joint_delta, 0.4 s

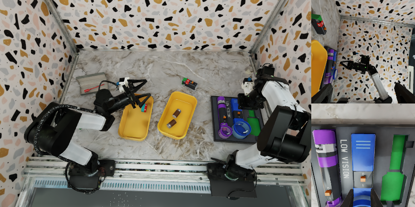R joints -17 88 60 -53 -2 -14, 282 -385 94, 17 -1 -99, -6 -100 0, 25. L joints -23 88 21 71 37 -101, 303 69 208, 51 -86 6, 9 13 99, 89. Camera -136 0 842, 50 3 -87, 3 -100 -2

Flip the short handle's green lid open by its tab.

R504497501504504499501 L500500500500500500501
